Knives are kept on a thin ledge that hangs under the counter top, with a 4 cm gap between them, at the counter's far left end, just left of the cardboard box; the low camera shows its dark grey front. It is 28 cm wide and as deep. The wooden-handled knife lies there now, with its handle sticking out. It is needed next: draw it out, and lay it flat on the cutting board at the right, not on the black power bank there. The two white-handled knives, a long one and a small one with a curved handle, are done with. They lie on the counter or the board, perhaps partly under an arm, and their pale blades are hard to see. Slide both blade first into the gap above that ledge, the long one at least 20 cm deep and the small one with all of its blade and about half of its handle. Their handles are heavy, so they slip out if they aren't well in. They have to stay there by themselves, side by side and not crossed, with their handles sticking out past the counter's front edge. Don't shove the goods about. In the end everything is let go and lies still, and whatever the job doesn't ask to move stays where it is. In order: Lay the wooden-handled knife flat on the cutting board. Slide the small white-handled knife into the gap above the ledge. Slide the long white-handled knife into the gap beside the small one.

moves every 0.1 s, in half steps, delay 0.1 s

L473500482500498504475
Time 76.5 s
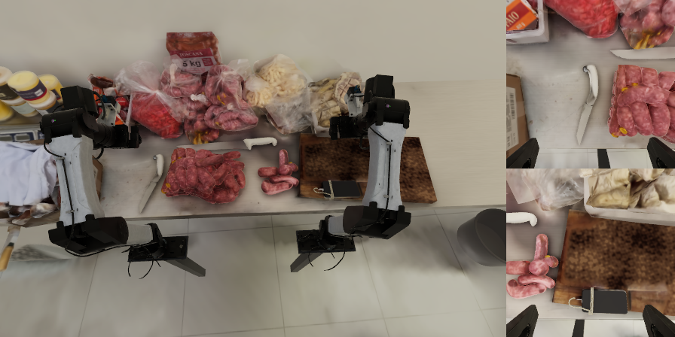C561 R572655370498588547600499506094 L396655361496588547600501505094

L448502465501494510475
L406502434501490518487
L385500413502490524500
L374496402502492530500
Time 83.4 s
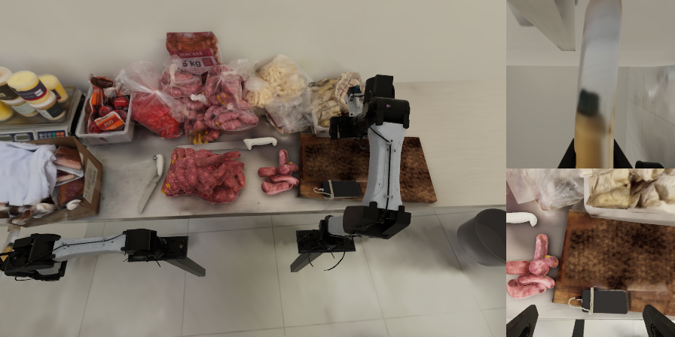C561 R572655370498588547600499506094 L251745287404505528506600501025

L502502500500500500475
hold
hold
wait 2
R500500500500500500475 L506498476
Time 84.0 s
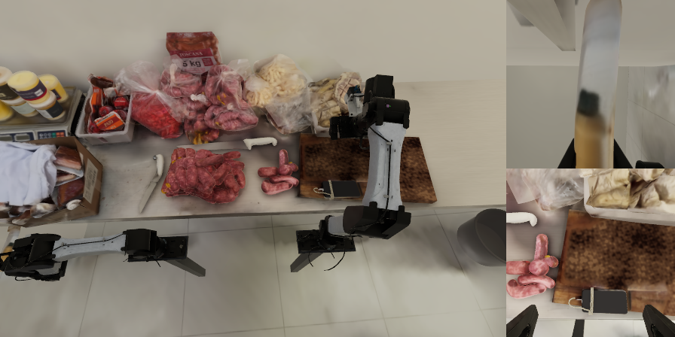C561 R572655370498588547600499506094 L251744286404505528506600501025

R500500500500500500475 L511494455
R500500500500500500488 L530490410500498498490
L547486365498494498490
L559482333498490500490
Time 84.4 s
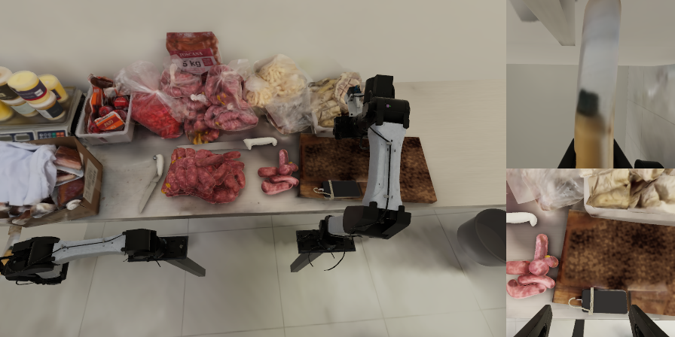C561 R572655370498588547600499506069 L254746280404505528506600502025

L559472323496490502490
L559464331492492503490
L556456345490496505490
L553450351490498505490
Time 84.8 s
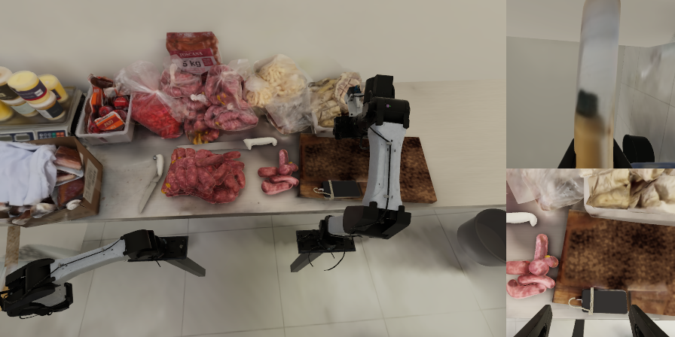C561 R572655370498588547600499506069 L266749250402508518509599507025

L551444353490500507490
L551398383490502507490
L548348411491506511490
L538292462493508514490
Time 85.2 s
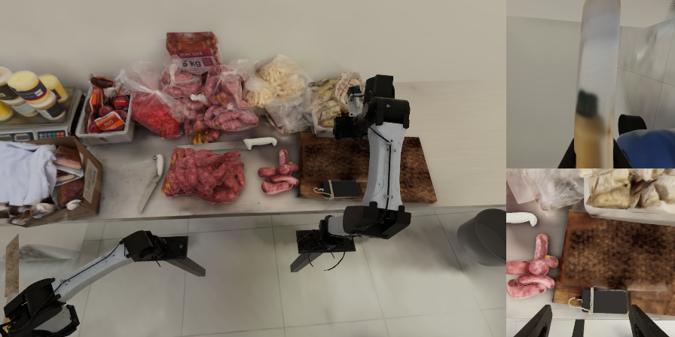C561 R572655370498588547600499506069 L280750226401512510512599507025

L528250498493512518490
L520242537501506520490
L520258557513500521490
L526284572523494517490
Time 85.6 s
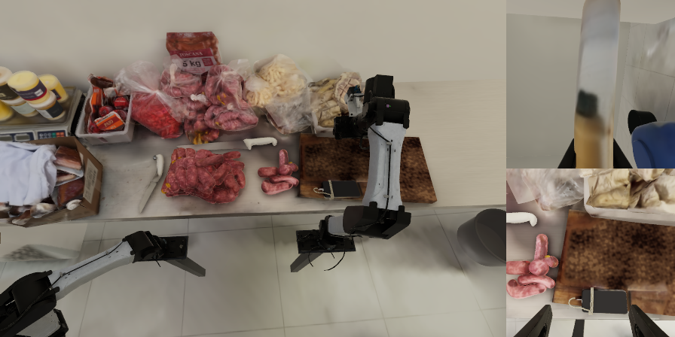C561 R572655370498588547600499506069 L287721225401508509508599506025

L525298580529490516490
L531300584529490518490
L539298583529488522490
L548310589527492524490
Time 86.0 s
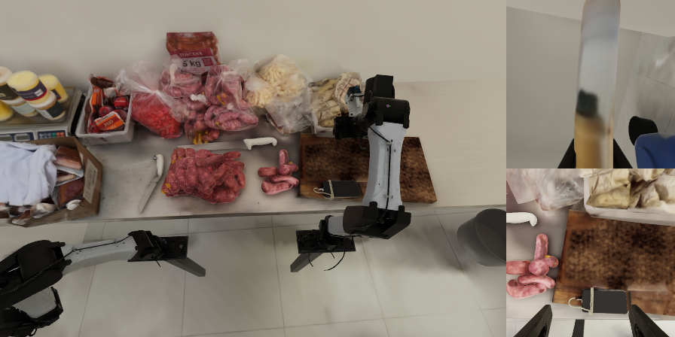C561 R572655370498588547600499506069 L292696239400503507504598517025

L558326598525494524490
L565344606523500523490
L573354613521506523490
L579366619517510523490
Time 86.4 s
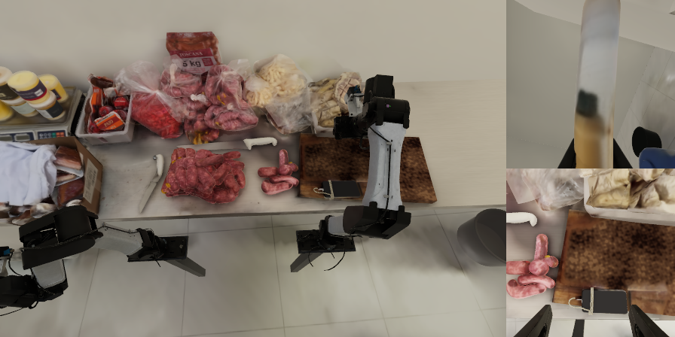C561 R572655370498588547600499506069 L301674257400494507496596526025

L584376624514514525490
L590388628512518525490
L594400628510522527490
L600412629510524527490
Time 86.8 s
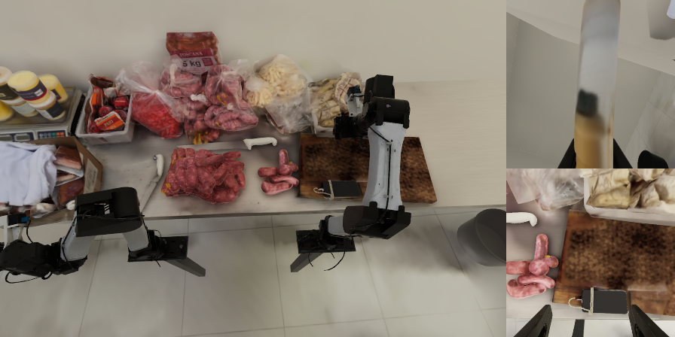C561 R572655370498588547600499506069 L314658280403483517489595530025

L602420627510526527490
L608430625508530527490
L611434621508532527490
L613448619506534526490
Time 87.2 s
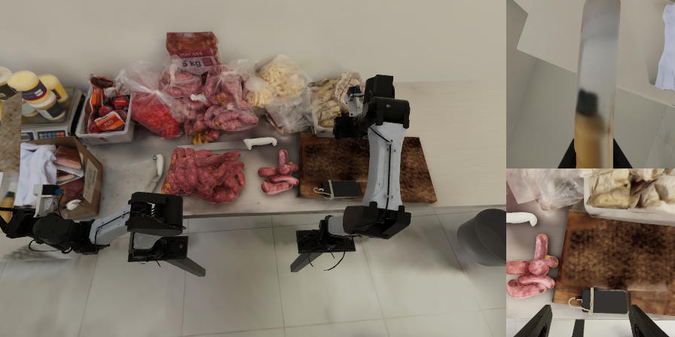C561 R572655370498588547600499506069 L331649304411471536484593534025

L615458617504536524490
L617472610502536524490
L620476604500534524490
L624482596500536524490
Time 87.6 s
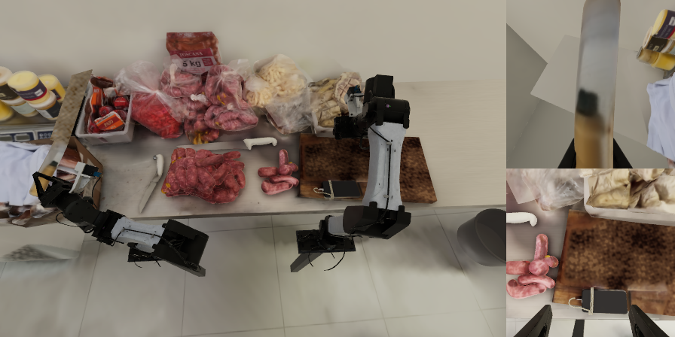C561 R572655370498588547600499506069 L352645328430461560483591538025

L625486590499534522490
L627488576499532522490
L630488568499532522490
R490504499496510506500 L631488556499530522490
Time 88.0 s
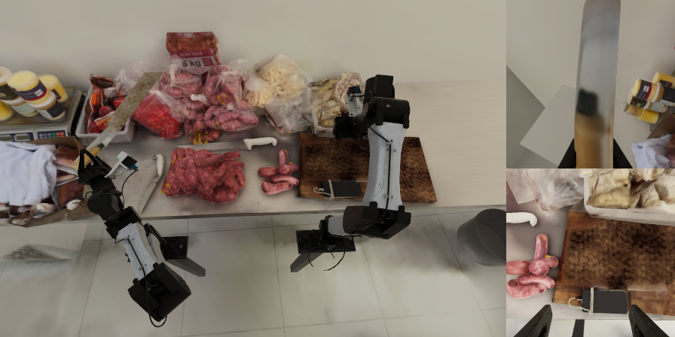C561 R572655370498588547600499506069 L376648349457461581487592538025

R480506499491520511500 L631488550499530520490
R466512498485538519500 L633490545497530518490
R456514495480552527500 L634490541497528518490
R452514491476564531500 L636482529501526516490
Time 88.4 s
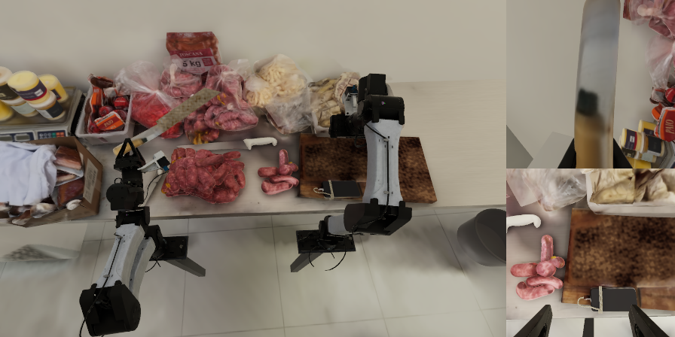C561 R568656371497590544600505498069 L403655363487469594488595529025

R453516489474570532500 L637468523505526512490
R455516487474574532500 L635452515509524509490
R455516485472576532500 L635434513514522503490
R453516483472576532500 L636420511516518497490
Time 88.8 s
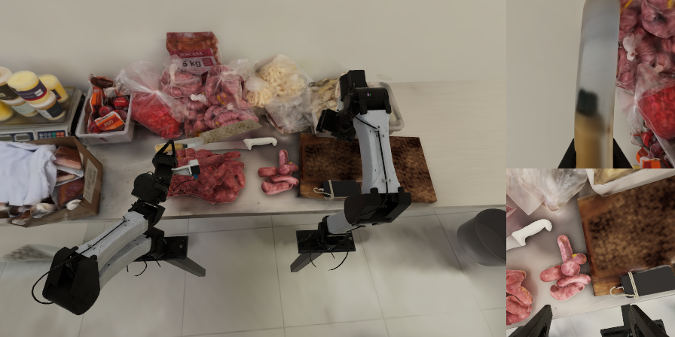C561 R559659371493594534593519469069 L431669370513489599479597514025

R451514485472576534500 L638420511517516491490
R449516483472574534500 L640422511517514487490
R447516485472574536500 L642428511513512485490
R445514484472572536500 L644434509513510483490
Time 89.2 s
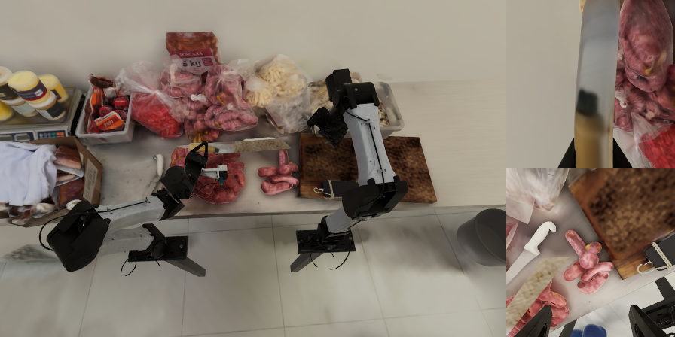C561 R552662371488596525573525437069 L459675372529500596469595509025

R443514486470572536500 L648436507511508481490
R441516486470572536500 L652440508511506477490
R441518488468572536500 L654444508509506477490
R444518490470568534500 L644444507510504475490
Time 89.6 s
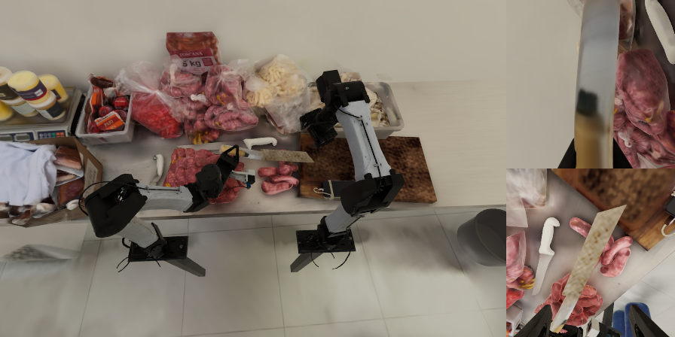C561 R543664370478596519544527414069 L486681372537508593463592507025

R448520493472564532500 L634444506508504474490
R458518493476552527500 L604440505508502472490
R466514494481540521500 L580438505506500472490
R478506495487526513500 L542434505506498472490
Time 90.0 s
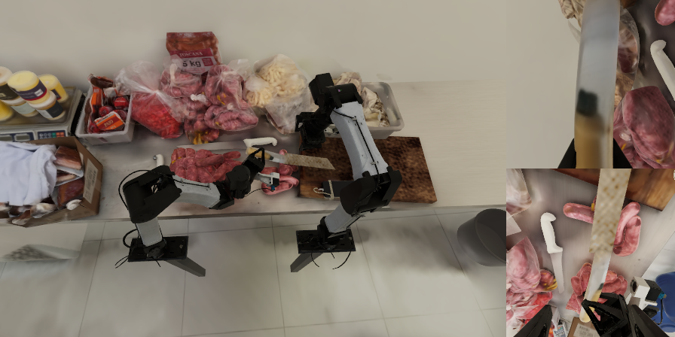C561 R536667370469594515514520403069 L507685373542509591461592509025

R486504493492516507500 L520428505506498472490
R493504492494508504500 L508424504508498472490
R497504490494504502500 L508424504508498470490
R497504490494502500500 L508422504508498470490
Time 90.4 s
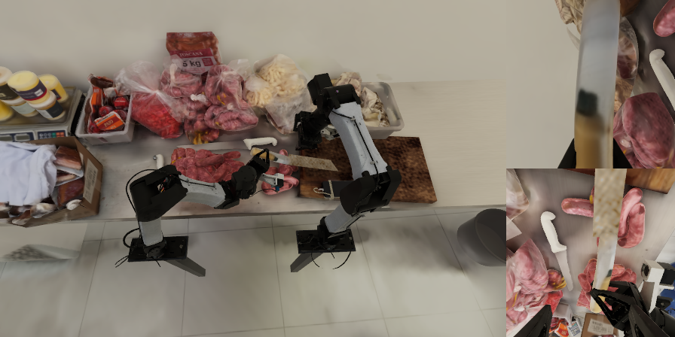C561 R534667370466593516505518402069 L510687373541510590460591508025

R497504488 L508422504508498470490
R499504490 L508426503508498472490
R501504490 L504436500508498476490
R503504492 L500452498505500482490
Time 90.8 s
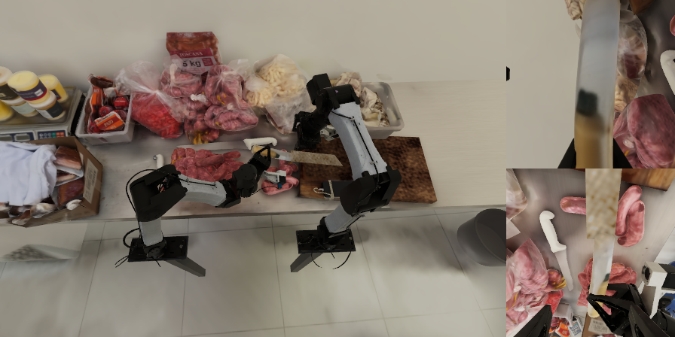C561 R534667370466593515504518402069 L511682374541507591466594508025

R503502492 L498464496505500488490
R502502496 L498476496502500494490
L500488498
hold
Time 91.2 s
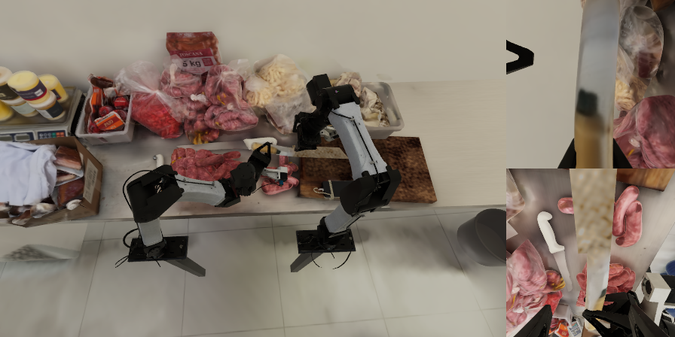C561 R534667369466593514504516401069 L511677373541502591473596510025

L502506500
L500506500
L500506500
L500506500
L500506500
L500506500
L500506500
L500504500
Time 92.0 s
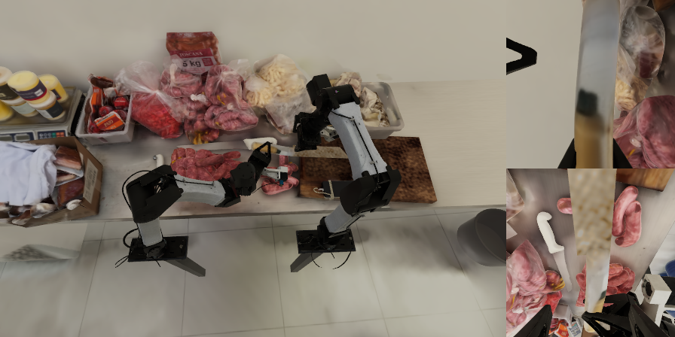C561 R534667369466593514504516401069 L511676373541502591473596510025

hold
hold
hold
hold
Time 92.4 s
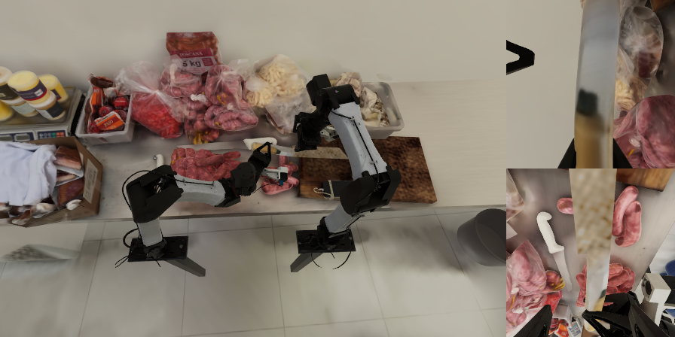C561 R534667369466593514504516401069 L511677373541502591472595510025

hold
R496516498
R490532497500500502500
R484554497502502504500
R476558502508502506500
R471548510513504509500
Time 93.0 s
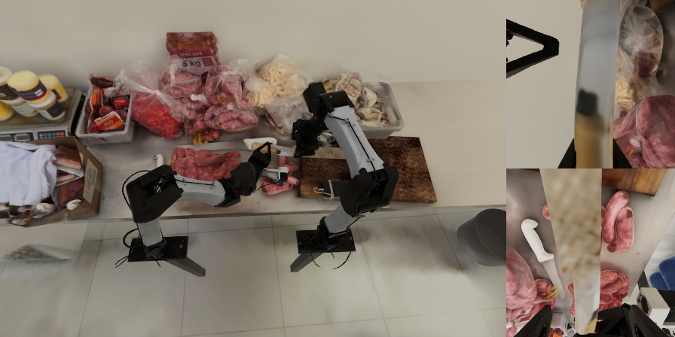C561 R534677367468594507505509401069 L511677373541502591472595510025

R469536520515504509500
R472520526518504507500
R476510527516502507500
R483496521514502505500
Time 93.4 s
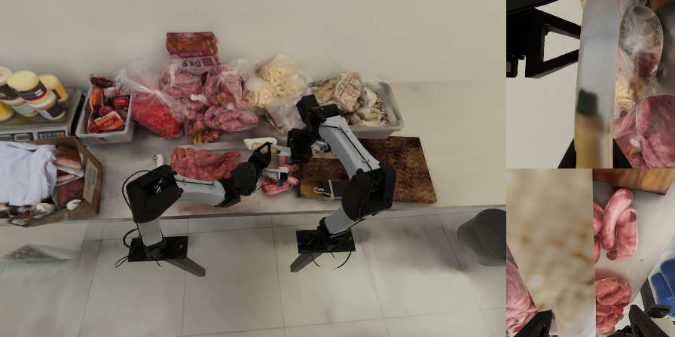C561 R530686367467594508504510401069 L511677373541502591472595510025

R489490515512502505500
R491488511510502505500
R496488508508502503500
R496488506508502503500
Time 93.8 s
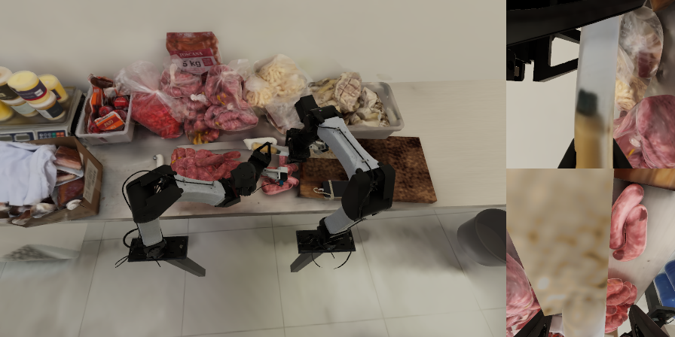C561 R529686368466593511504513401069 L511677373541502591472595510025

R496488504506502502500
R496488504506502502500
R498490502
R500494502
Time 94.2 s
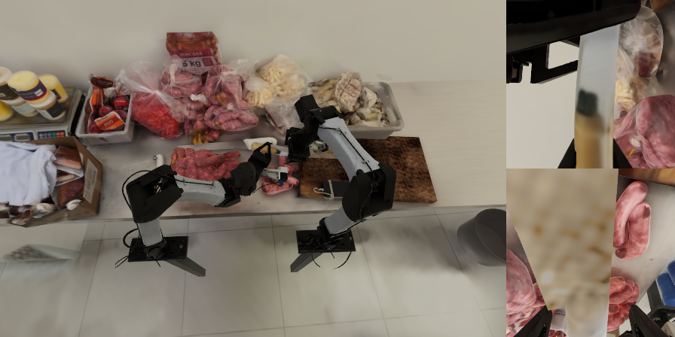C561 R529685369465593513503515401069 L511677373541502591472595510025

hold
hold
hold
R500500500500500500460
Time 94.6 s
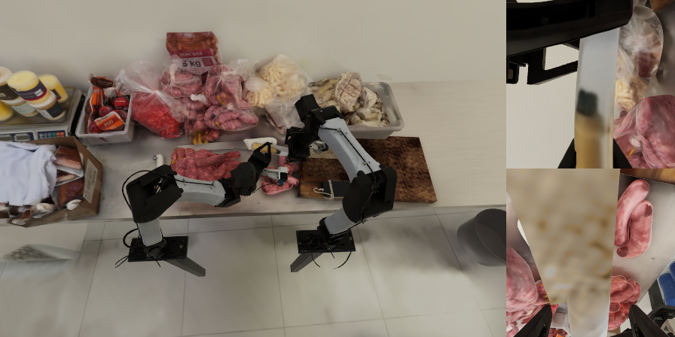C561 R529685369465592514502516401069 L511677373541502591472595510025

R500500500500500500460
R500500500500500500460
R500502498500500500469
R500500498500500500470
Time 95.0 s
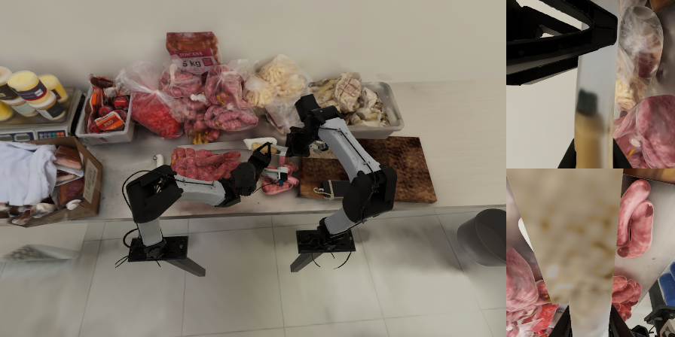C561 R529685369465592514502516401031 L511677373541502591472595510025

R500502498500500500470
R500502498500500500470
hold
hold
hold
